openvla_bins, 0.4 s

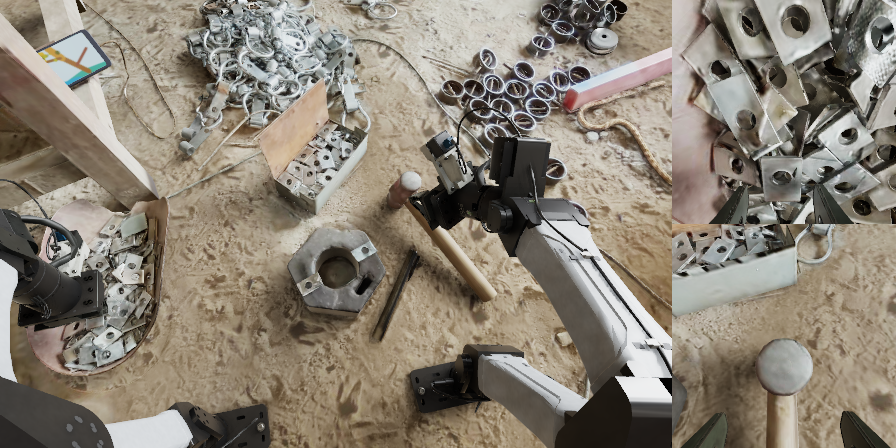R 171 -62 647, -42 -24 87, 80 -55 24, 70. L -416 148 592, -13 47 87, 95 -19 24, 43. Camera 682, 0 -41 -91

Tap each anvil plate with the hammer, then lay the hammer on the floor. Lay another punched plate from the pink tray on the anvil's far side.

122 126 157 129 131 131 194 127 130 132 128 129 126 122
